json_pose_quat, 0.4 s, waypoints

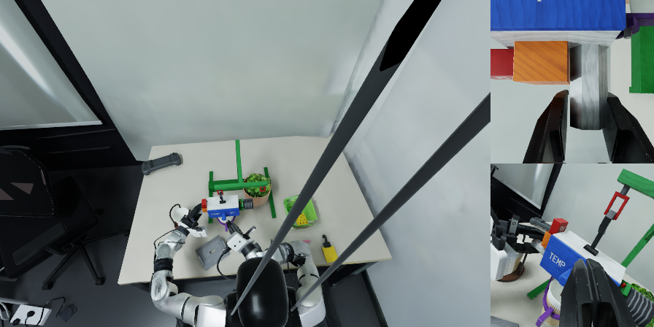R 275 87 260, 84 55 0, 49 -75 43, 0. L 390 208 176, 85 -53 2, 0 -3 -100, 24. Camera -59 41 1023, 62 -3 -78, -6 -100 -1
{"right": {"position": [0.275, 0.087, 0.260], "rotation": [0.048, -0.614, -0.348, -0.707], "gripper": 0.000}, "left": {"position": [0.390, 0.208, 0.176], "rotation": [0.338, -0.347, 0.609, -0.628], "gripper": 0.024}}

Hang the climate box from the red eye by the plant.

{"right": {"rotation": [0.048, -0.615, -0.348, -0.706]}, "left": {"position": [0.390, 0.207, 0.179], "rotation": [0.335, -0.343, 0.613, -0.628], "gripper": 0.000}}
